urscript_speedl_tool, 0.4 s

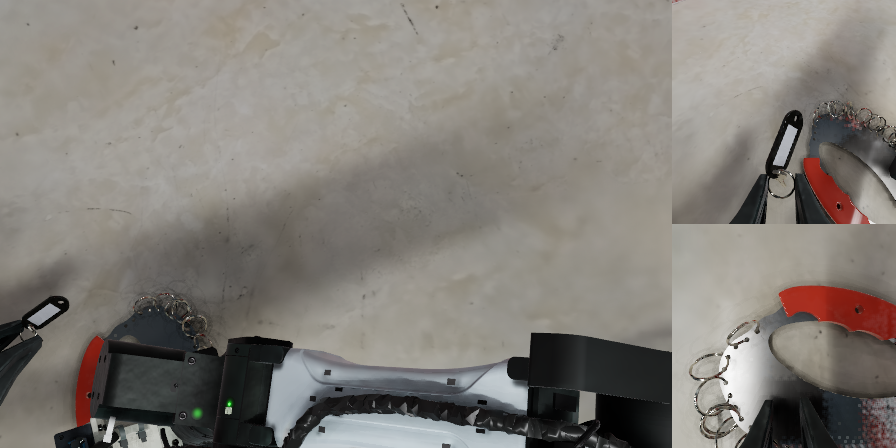R -163 754 -7, -45 88 -14, -30 -1 95, 20. L -293 698 67, 56 54 63, 78 -9 -62, 20. Camera 773, -1 97 24, 100 1 0

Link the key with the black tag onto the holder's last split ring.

speedl(in_tool([-0.001, 0.000, -0.001, 0.00, 0.00, 0.00]), a=5) # right
rq_move(198) # right
speedl(in_tool([-0.010, -0.005, -0.010, -0.01, 0.08, 0.05]), a=5) # left
rq_move(255) # left
